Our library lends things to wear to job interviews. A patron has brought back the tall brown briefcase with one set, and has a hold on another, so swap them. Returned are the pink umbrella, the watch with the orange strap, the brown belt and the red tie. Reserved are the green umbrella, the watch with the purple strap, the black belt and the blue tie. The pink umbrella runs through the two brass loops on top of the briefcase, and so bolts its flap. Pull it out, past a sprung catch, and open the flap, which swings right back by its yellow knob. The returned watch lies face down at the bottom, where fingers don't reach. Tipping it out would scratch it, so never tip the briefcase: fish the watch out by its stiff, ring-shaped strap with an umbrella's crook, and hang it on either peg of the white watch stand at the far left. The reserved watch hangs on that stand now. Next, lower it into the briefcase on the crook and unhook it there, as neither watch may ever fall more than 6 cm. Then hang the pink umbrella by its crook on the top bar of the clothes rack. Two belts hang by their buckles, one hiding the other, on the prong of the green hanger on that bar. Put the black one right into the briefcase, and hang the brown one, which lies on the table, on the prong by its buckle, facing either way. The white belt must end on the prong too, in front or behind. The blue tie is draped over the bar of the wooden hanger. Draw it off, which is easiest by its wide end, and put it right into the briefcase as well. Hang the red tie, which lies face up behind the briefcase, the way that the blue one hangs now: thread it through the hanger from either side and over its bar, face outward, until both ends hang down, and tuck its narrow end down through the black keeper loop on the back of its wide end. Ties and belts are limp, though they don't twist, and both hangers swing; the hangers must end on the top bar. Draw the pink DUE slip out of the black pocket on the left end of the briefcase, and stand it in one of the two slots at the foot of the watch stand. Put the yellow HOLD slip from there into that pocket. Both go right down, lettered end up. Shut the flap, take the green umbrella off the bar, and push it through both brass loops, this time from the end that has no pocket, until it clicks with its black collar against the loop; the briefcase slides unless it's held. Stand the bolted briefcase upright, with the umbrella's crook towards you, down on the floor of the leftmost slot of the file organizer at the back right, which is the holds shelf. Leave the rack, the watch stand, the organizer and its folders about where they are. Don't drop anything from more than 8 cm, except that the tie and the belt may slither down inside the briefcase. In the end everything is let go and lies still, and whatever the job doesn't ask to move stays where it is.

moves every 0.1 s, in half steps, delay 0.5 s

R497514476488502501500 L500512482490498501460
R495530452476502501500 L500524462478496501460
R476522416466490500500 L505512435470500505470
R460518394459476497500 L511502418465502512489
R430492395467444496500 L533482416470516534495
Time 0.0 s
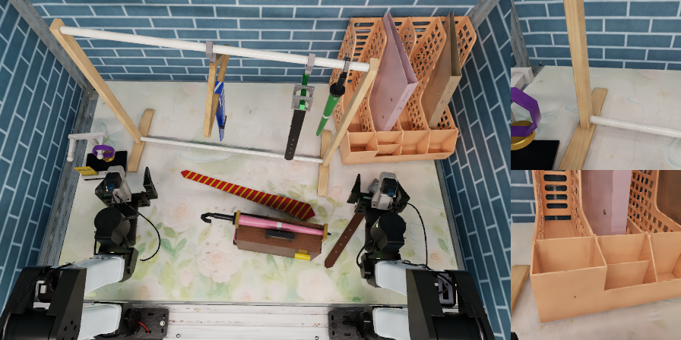C567 R582697329519517597598492482092 L416696331487513598599503512092

R407488404471416495500 L555482419468530554500
R408514414467406490500 L572504427464540573500
R409514422469404489500 L581510434465546581500
R411522426471404491500 L584516438465546584500
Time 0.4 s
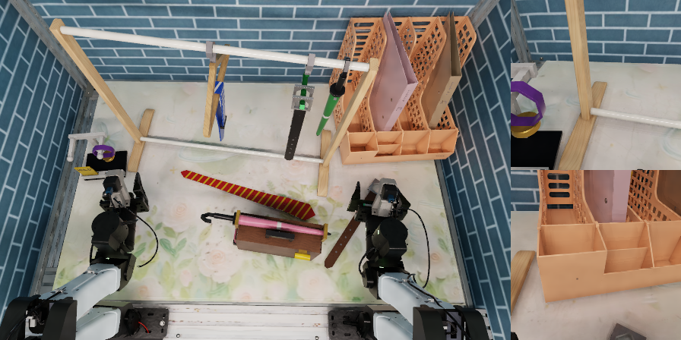C567 R581694321517522596598491484092 L417693326488516598599504512045

R415520425475406493500 L580518439470546586500
R421514426479410492500 L578518443470546588500
R425508428481412492500 L574520445470546588500
R431502427483414492500 L576514445472546588500
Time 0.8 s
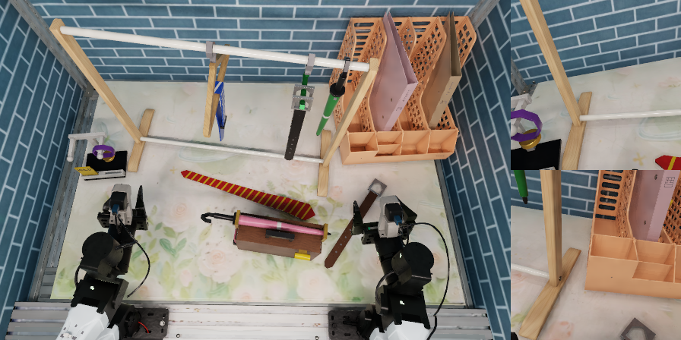C567 R573685309489524596598486515092 L427681313501516599597525495042

R435500427485416492500 L574512443476548587500
R433494425485416496500 L574506441479550585500
R429488424486414500500 L572500441481550581500
R435492427481418496500 L573492447484546574500
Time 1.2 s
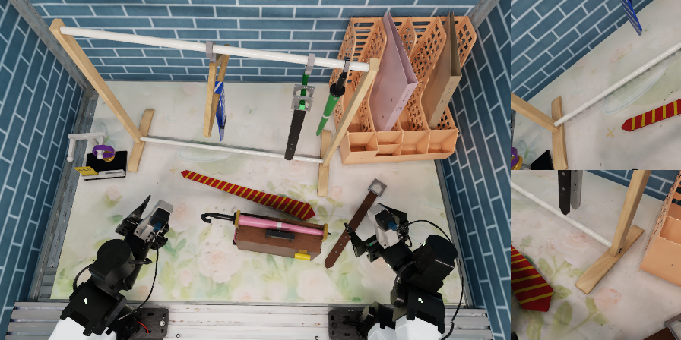C567 R564688301456540580584486553092 L445681304520532593574557464042

R444498430479422492500 L573488453487544566500
R458496446483442496500 L554486466491532545500
R469494461486460500500 L540484477495522527500
R480492470490478503500 L513484488497510512500
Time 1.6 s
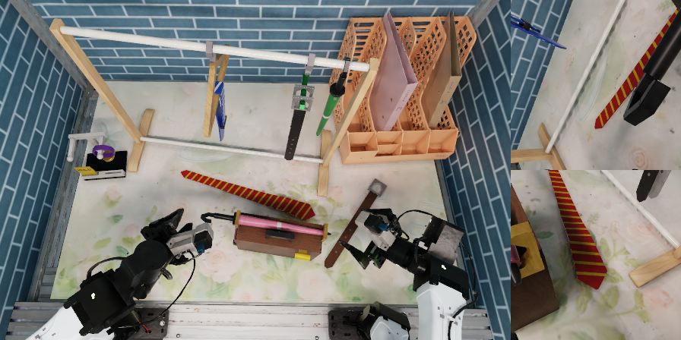C567 R556690294430553548552491585092 L464682293531555577526574437042

R487490477492488503500 L501488494499504506500
R492490481492494503500 L496494496
R492490483492496503500 L498494496
R492488485491498505500 L498492498
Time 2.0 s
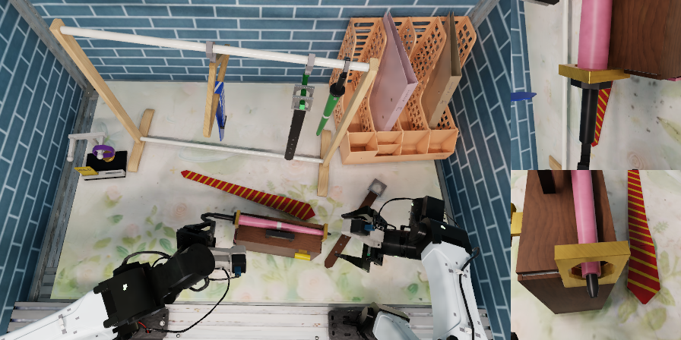C567 R549691289421558522523495597092 L477681287531567567494572431042

R492488485491498505500 L500492498
R492490487493498505500 L500492498
R493494491494498503500 L500496498
R495496494
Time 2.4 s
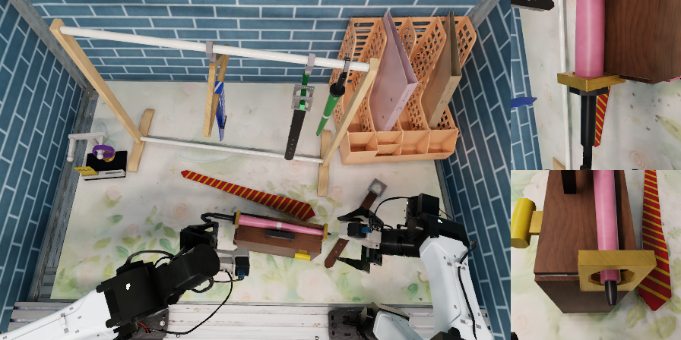C567 R548691287421559516517495598092 L478680287530569566490571430042

R498496498
hold
hold
hold
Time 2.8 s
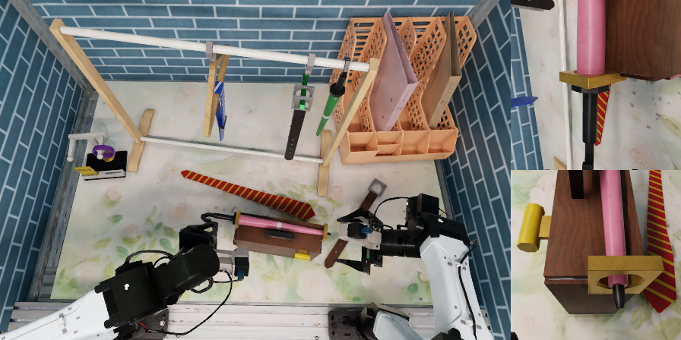C567 R547690286420558514516497599092 L478679287530569566490571430042

hold
R486508518504508504500 L514510515502502496500
R470516536509514507500 L525520527501504494500
R446528534507512509500 L533534541503504492500
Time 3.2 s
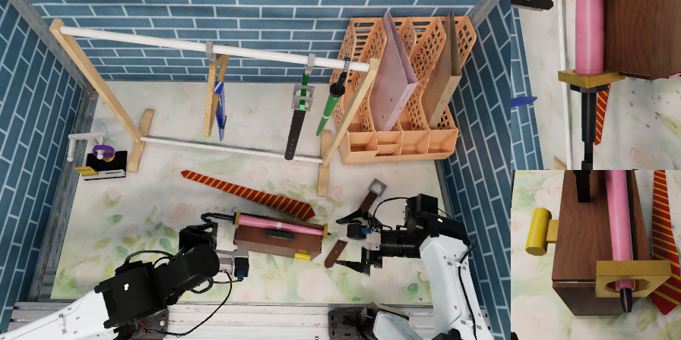C567 R547690285420558513515499599092 L477679286530569566489571430042

R431536530505510509500 L532546551503502494500
R444536519503506506500 L526556551
R461538509502504500500 L524554552502500498500
R481520512502504498500 L515546541500500498500
R494508515502504498500 L507540529498500500500
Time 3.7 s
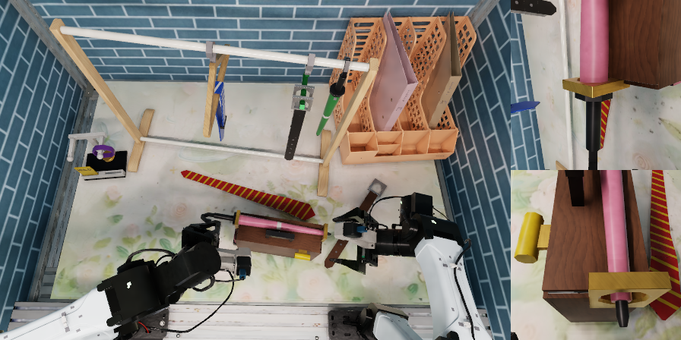C567 R544692287419558514516498599092 L479679288532568566489572431042

R500504514504504498460 L504520516
R502504514504504498460 L503506506502500500500
R503504510504502498460 L500504502502500500460
R503504506502502498460 L500504502502500500460
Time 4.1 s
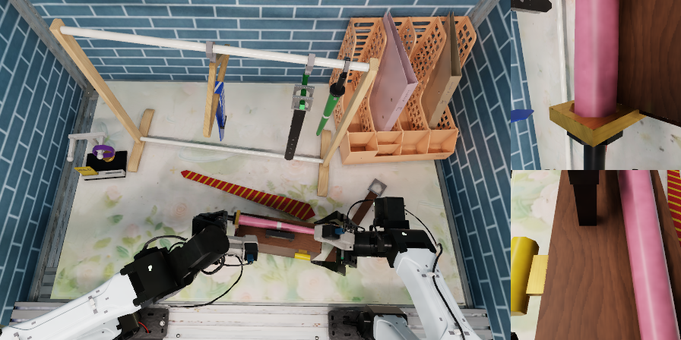C567 R535698286418556511515502599092 L482687296530568566489572431042

R503504506502502498460 L500504504500500500481
R503504506502502498460 L500502504502498498488
R503504506 L500502504502498498488
R501504506 L500502504502498498488
